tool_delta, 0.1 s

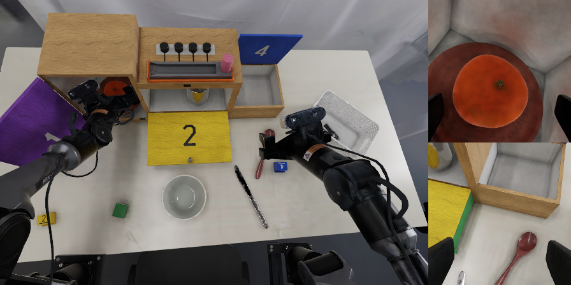R 206 497 182, -18 77 62, 96 0 28, 82. L -239 615 331, -5 60 80, 89 -33 31, 99. Camera 707, 8 95 30, 100 -9 0

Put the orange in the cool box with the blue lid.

R500500500500500500500 L502496524501501499501
